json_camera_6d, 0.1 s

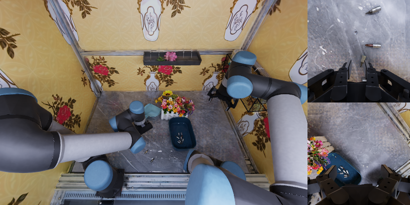R 361 14 712, 3 65 76, 74 50 -45, 85. L -84 206 889, 2 64 77, -83 43 -34, 26. Camera 880, -2 -64 -77
{"right": {"position": [0.361, 0.014, 0.712], "rotation": [0.674, -0.575, 0.464, 0.738, 0.500, -0.453], "gripper": 0.085}, "left": {"position": [-0.084, 0.206, 0.889], "rotation": [0.552, 0.634, -0.541, -0.834, 0.434, -0.341], "gripper": 0.026}}

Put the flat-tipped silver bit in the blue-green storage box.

{"right": {"position": [0.361, 0.014, 0.712], "rotation": [0.674, -0.575, 0.464, 0.738, 0.500, -0.453], "gripper": 0.085}, "left": {"position": [-0.099, 0.212, 0.891], "rotation": [0.533, 0.644, -0.549, -0.846, 0.419, -0.330], "gripper": 0.026}}
